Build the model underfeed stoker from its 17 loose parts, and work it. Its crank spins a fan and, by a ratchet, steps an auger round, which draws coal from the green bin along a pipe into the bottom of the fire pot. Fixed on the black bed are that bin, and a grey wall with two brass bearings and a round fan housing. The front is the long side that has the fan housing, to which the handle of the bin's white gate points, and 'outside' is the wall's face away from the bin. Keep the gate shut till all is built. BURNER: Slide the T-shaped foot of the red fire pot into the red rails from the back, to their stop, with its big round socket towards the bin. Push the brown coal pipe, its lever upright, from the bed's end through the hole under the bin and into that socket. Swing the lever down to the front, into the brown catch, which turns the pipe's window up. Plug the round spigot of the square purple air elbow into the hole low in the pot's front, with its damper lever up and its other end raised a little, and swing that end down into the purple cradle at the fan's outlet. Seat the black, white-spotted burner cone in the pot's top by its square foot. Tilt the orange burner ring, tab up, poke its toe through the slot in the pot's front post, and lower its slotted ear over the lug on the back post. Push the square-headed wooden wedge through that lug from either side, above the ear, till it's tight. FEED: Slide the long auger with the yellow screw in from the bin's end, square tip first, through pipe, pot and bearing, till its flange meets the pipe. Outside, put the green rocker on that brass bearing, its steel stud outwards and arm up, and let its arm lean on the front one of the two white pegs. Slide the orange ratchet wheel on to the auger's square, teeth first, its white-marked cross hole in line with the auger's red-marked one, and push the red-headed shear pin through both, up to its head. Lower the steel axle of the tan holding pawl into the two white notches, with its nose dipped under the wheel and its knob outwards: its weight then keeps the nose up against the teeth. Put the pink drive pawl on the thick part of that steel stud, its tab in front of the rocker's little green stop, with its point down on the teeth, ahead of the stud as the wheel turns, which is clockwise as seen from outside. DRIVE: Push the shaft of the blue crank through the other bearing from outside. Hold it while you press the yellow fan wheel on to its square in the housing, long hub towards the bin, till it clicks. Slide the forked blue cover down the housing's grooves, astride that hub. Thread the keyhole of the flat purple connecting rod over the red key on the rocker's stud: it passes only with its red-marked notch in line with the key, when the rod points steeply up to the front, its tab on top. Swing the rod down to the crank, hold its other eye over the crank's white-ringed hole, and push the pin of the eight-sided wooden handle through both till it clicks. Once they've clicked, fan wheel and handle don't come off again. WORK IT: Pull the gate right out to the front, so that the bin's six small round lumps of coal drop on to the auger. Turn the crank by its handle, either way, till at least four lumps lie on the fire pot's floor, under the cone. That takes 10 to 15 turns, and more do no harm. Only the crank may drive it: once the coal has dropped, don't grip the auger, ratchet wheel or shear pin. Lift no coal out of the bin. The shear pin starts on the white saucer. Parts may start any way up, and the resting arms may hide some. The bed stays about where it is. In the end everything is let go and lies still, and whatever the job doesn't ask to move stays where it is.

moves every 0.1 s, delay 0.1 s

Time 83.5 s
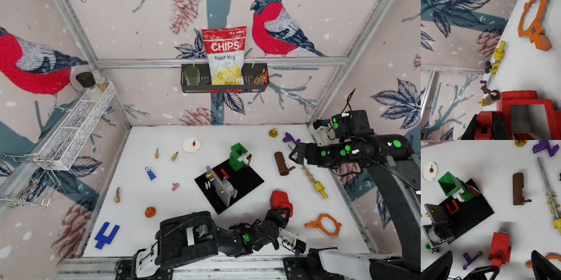C550 R579628339483586548598520499089 L573674310580519557495597474015

L500456500501499494490
L499452500501499494490
L500449500502500493490
L501450500503500492490
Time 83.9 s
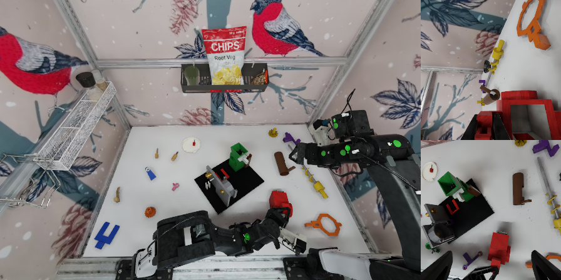C550 R579628339483586548598520499089 L572674310579523556492596473015

L502453500503500491490
L501460500503500492490
L501465499503500492490
L501467500503500493490
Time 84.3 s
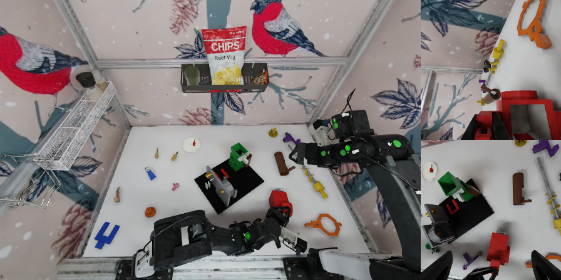C550 R579628339483586548598520499089 L572673310579524556491596472015

L502469500503499493490
L501472500503499494490
L502474500503499494490
L502476499502500494490
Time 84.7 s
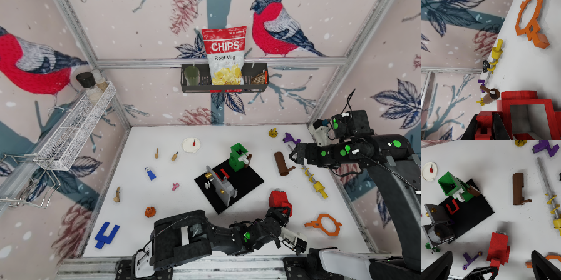C550 R579628339483586548598520499089 L572673310579525556490595472015

L502475499502500494490
L502474499503500494490
L502474499503500494490
L502474499503500494490
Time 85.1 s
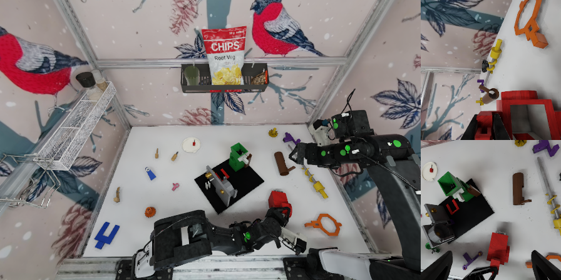C550 R579628339483586548598520499089 L572674310579525556489595472015

L502473499503500494490
L502473500503500494490
L502473500503500494490
L502473500503500494490
L502473500503499494490
L502473500503499494490
L502474500503500494490
L502474499503500494490
L502474499503500494490
L500500500500500500490
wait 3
L500492500501499498490
L501479500502499495490
L502473500503499493490
L502473499503500494490
L502473499503500494490
L502474500503500494490
L502474500503500494490
L502474499503500494490
L502474499503500494490
L502474499503500494490
L502474499503500494490
L502474500503500494490
L502474499503500494490
L502475499503500494490
L502478500503500495490
L502480500503500495490
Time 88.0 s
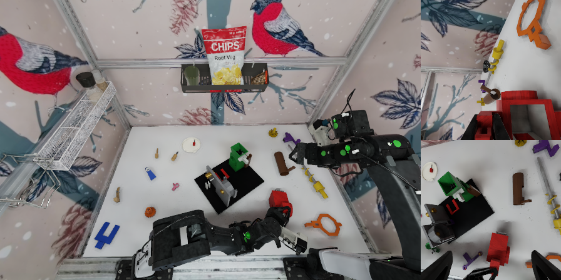C550 R579628339483586548598520499089 L572672310579524556490595472015

L502480499502500495490
L502480499502500495490
L502480499502500495490
L502480499502500495490
L502480499502500495490
L502480499502500495490
L502480499502500495490
L502480499502500495490
L502482500502500495490
L502486500502500496490
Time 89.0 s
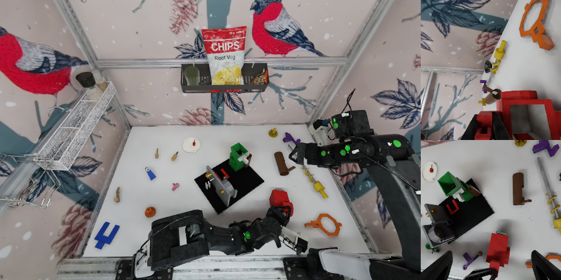C550 R579628339483586548598520499089 L572670310580523556492596472015

L502493500
L501498499
hold
hold
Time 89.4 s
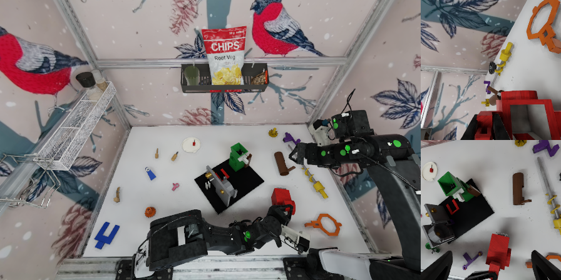C550 R579628339483586548598520499089 L573667310580520556495596473015

L498483501500500498490
L496466502499500496490
L490447501495501497490
L486436501492503498490
L480436503489504501490
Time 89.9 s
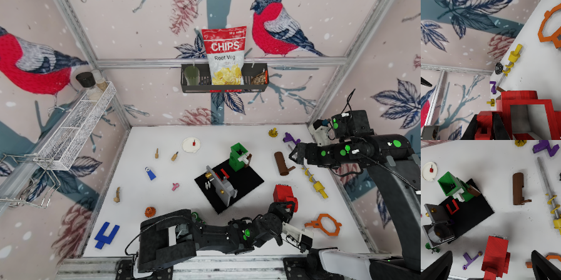C550 R579628339483586548598520499089 L571651310581516556500596473015

L476446504486505505490
L471465509483503510490
L467481513481502514490
L466502518481500515490
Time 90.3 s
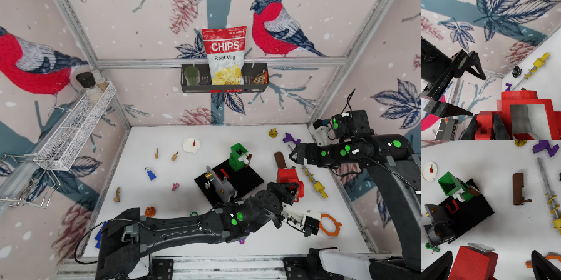C550 R579628339483586548598520499089 L563626313583515554506594466015

L466514521481499514490
L468522522482498513490
L470524523482497511490
L470520524483496508490
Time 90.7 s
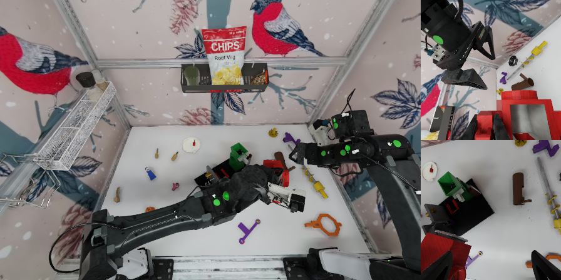C550 R579628339483586548598520499089 L552621321579527555501589454015

L469516525484495506490
L479513516487497504490
L479512516487496503490
L478513518486496502490
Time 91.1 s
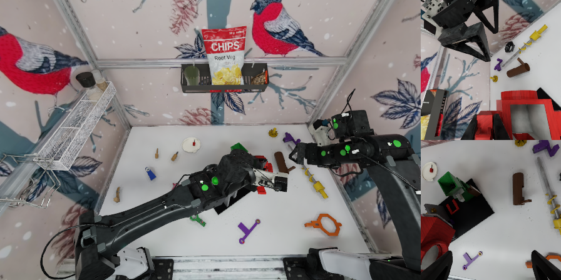C550 R579628339483586548598520499089 L542622330574536557502583445015

L472514525485494502490
L478512519487495502490
L480516519486495502490
L482521519484495502490
